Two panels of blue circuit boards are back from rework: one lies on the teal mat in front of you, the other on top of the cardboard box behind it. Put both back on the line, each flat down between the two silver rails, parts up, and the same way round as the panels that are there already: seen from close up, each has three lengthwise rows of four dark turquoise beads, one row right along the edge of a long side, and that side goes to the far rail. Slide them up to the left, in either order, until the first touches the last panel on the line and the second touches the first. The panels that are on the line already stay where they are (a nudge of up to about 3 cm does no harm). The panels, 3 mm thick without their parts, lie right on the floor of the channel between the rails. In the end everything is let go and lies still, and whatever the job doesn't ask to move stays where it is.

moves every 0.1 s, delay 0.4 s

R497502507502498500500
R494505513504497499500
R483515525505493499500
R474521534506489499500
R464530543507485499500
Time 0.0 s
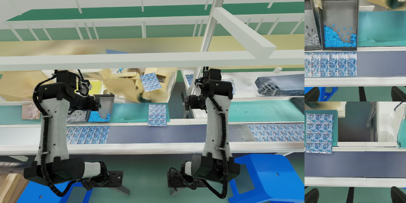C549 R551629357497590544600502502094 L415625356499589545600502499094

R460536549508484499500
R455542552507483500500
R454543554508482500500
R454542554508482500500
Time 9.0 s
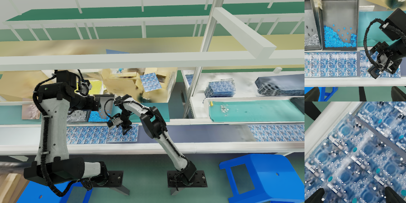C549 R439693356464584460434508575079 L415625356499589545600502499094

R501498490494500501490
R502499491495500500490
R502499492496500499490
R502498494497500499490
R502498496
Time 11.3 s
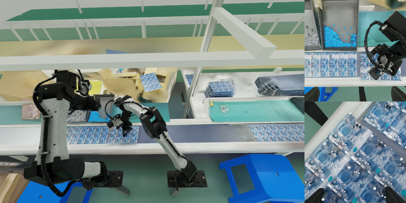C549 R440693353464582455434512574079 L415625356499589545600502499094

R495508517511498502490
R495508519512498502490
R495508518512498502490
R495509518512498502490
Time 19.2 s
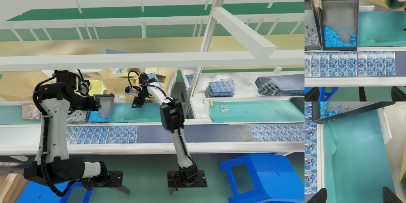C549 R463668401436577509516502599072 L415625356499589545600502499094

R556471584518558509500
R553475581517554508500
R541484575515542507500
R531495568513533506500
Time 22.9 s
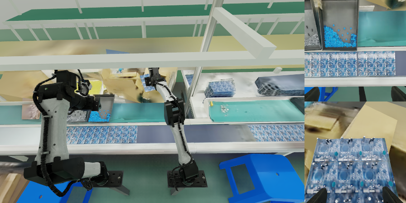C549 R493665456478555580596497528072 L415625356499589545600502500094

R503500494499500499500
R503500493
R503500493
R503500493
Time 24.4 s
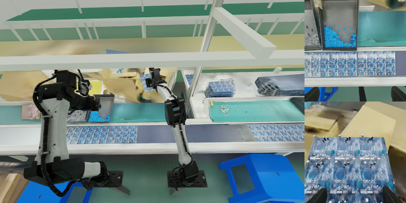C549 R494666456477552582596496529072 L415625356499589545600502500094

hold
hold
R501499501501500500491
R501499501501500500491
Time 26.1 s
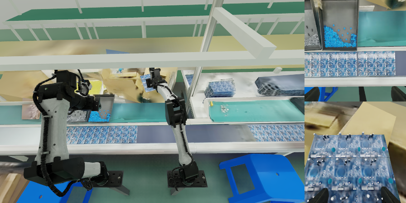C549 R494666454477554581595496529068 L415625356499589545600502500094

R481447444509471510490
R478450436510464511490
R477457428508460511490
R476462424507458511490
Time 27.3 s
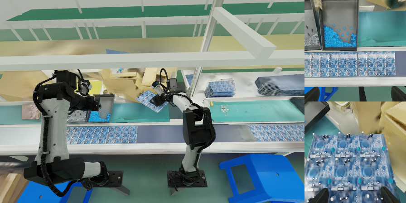C549 R497662394431561539556511582068 L415625356499589545600502500094

R488523440507467506490
R488522447507470506490
R487519463506477508490
R487519475504482508490
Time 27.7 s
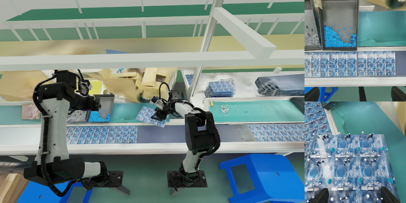C549 R496676371425564514528513595068 L415625356499589545600502500094

R486518487501488509490
R486519494498492509490
R486516498497495510490
R486511500497496510490
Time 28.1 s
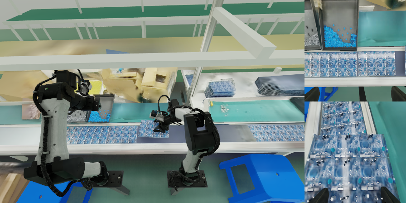C549 R497685359424565501508508599068 L415625356499589545600502500094

R486505500497497510490
R486501500497497510490
R487498500498497509490
R487497499498497509490
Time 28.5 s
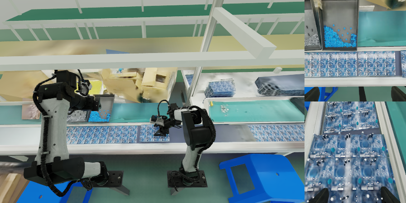C549 R497693356425566495502510599068 L415625356499589545600502500094

R487497499497498509490
R487497499497498509490
R487497499497498508490
R489496499497498508490
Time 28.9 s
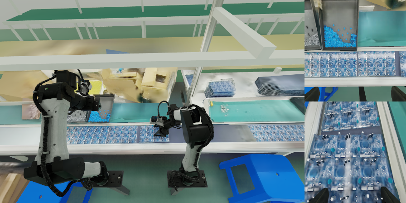C549 R497694356424565495502510599068 L415625356499589545600502500094

R491495500498499506490
R493494501500499504490
R495494502
R497495503
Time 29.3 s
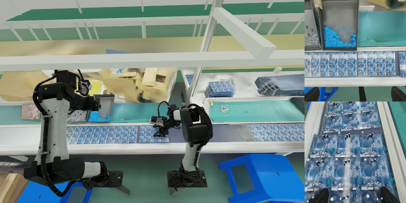C549 R496695356422563493501512599068 L415625356499589545600502500094

R499496504
R500496504
R500497503
R500498502
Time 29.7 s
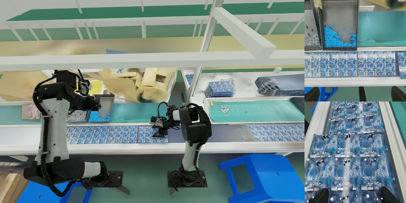C549 R494694355420559491499513599068 L415625356499589545600502500094

hold
hold
hold
R501501501500500498490
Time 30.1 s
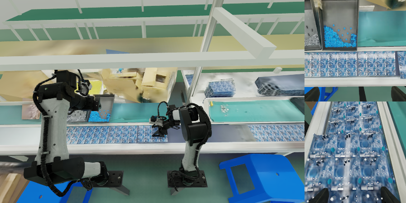C549 R494694355420559492499513599068 L415625356499589545600502500094

R501504500500499497490
R501507500500498495490
R501511499499497494490
R502513499498498494490
R504513500497498494490
R505512504498498494490
R505511507499498495490
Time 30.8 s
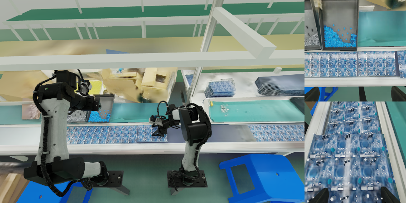C549 R493693356420559492498512599068 L415625356499589545600502500094

R505511511502497495490
R505510514504497495490
R505510515507497496490
R505510516511497496490
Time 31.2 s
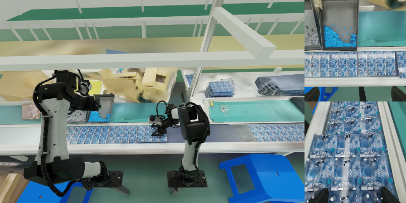C549 R493694356421560488498516599068 L415625356499589545600502500094

R505511516513497496490
R505512515515497496490
R505513515516497496490
R505514515517497497490
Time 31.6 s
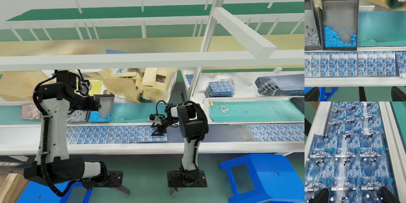C549 R493694356421560485498521598068 L415625356499589545600502500094

R505514515518497497490
R505514515519498496490
R506514516520498496490
R506514516520498495490
R506513513519499495490
R505513511519499495490
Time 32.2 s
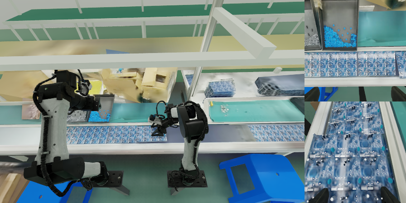C549 R493695356420559487497518598068 L415625356499589545600502500094

R503513509517499494490
R500512508514500494490
R496511509511500493490
R492510509510500493490
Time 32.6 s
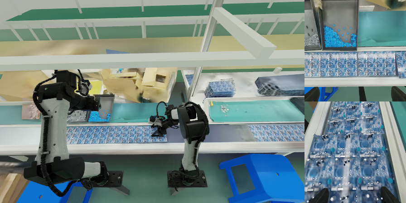C549 R493696356420559490497513599068 L415625356499589545600502500094

R489510508509500493490
R489510507509500494482
R492511504506501494482
R494511502506501494491
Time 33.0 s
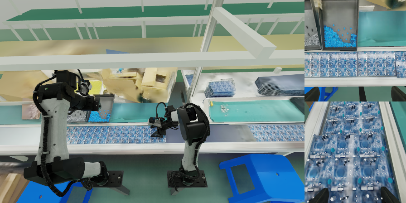C549 R491696356420559493497508600065 L415625356499589545600502500094

R498511502506500495491
R501511502506500495491
R503511502506500495490
R504511502506500495490
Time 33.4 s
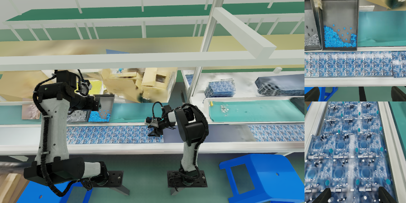C549 R486696357420560493497507600062 L415625356499589545600502500094

R504511502506500495490
R504511502506500495490
R504511502506500494490
R504511501505499494490
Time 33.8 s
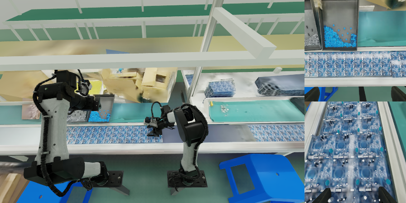C549 R486696357420560494497507600062 L415625356499589545600502500094

R504510501505499494490
R504510501505499495490
R504510501505499495490
R504510501505499495490
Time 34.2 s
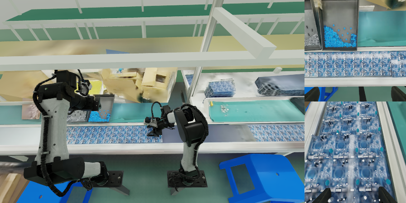C549 R485696357420560495498507600062 L415625356499589545600502500094

R504510501505499495490
R505509500504499494490
R505508499504499494490
R507504497503498494490
R508501497502498494490
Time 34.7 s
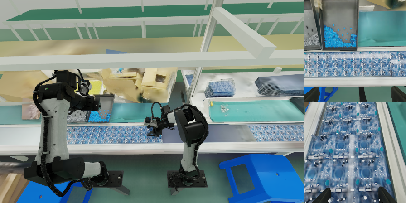C549 R485696357420560495498506600062 L415625356499589545600502500094

R511497496501498494490
R514494494500498494490
R517492495498499494490
R519492495495500495490
R520492495492500495490
R521491495491501496490
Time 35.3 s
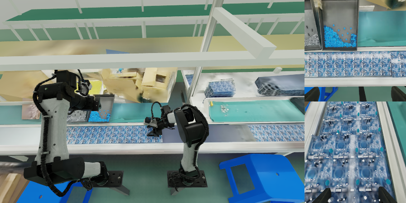C549 R486696356421561495497504600062 L415625356499589545600502500094

R520491495490501498490
R518491496491502499490
R514493496491502500490
R511495496491502501490
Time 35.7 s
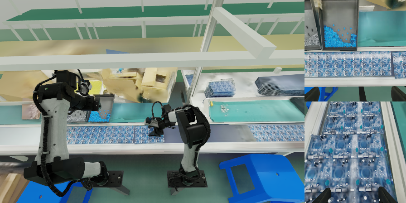C549 R489695356424564493495505600062 L415625356499589545600502500094

R508496497492502501490
R507497497492502501490
R506497497492502501490
R506497497491502501490
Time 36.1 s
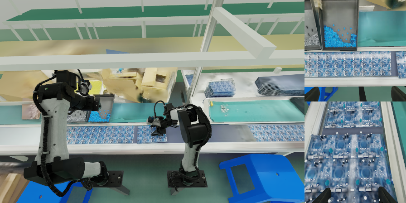C549 R492694356425565492495506600062 L415625356499589545600502500094

R505497497491503501490
R506497496491503501490
R506498496490503501490
R504498495491502501490
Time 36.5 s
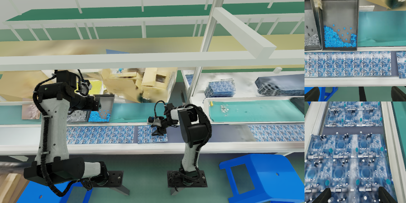C549 R493694356425565492494505600062 L415625356499589545600502500094

R502498494492501502490
R500499493494501502490
R499498494496501502490
R498497496
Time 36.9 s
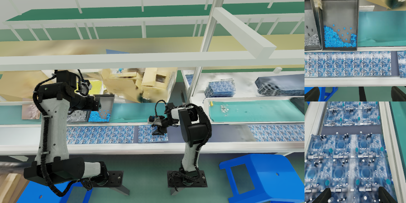C549 R494694357425565492496507600062 L415625356499589545600502500094

R498498497
R499498498
R499499498
hold
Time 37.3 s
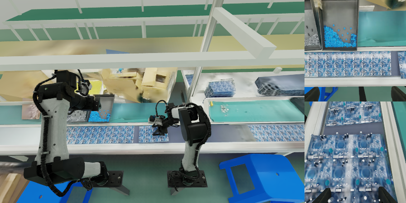C549 R495694356425565490496511599062 L415625356499589545600502500094

hold
hold
R500503499
R500505500501500499490
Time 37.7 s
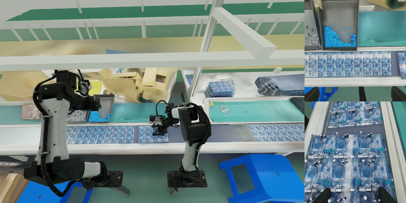C549 R494693356424564489496512599062 L415625356499589545600502500094

R500508500500499498490
R500511501
R500512502
R500512503500499498490
